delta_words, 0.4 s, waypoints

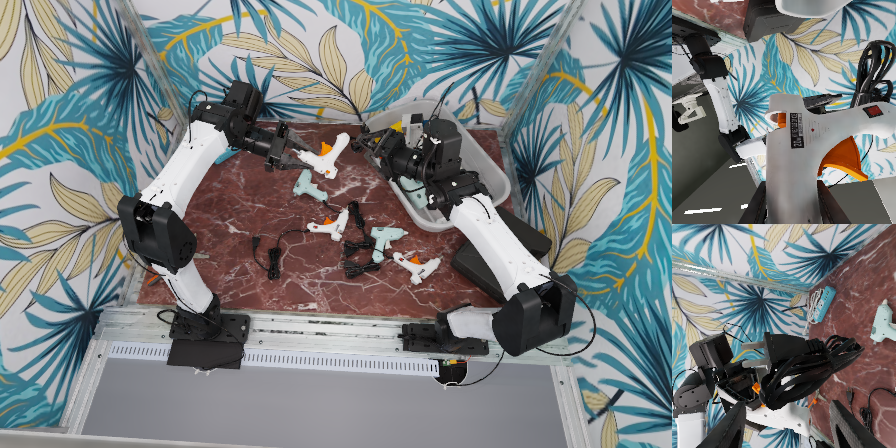R 65 605 525, -77 25 59, 33 94 3, 58. L -56 606 492, 94 27 -20, 29 -34 90, 29. Camera 951, 0 88 48, 100 0 0

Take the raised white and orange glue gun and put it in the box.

R left 21 down 8 away 1 tipnear 12 tipright 16 open 1 L away 1 close 29
